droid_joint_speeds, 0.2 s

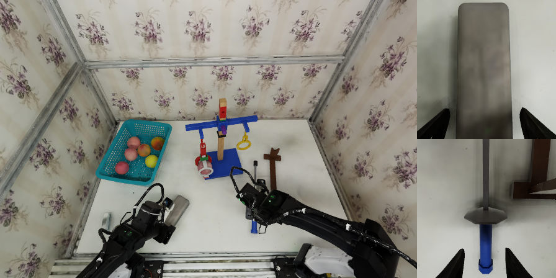R joints 48 74 47 -52 14 56, 187 -157 80, 31 -4 -95, -14 -99 0, 45. L joints -28 39 17 -37 2 3, 161 210 37, 43 -27 -86, -53 -85 0, 81. Camera -113 27 923, 63 0 -78, -2 -100 -1

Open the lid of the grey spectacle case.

[0.00, 0.00, 0.00, 0.00, 0.00, 0.00, 0.51, 0.01, 0.01, 0.02, 0.00, 0.00, 0.01, 0.16]
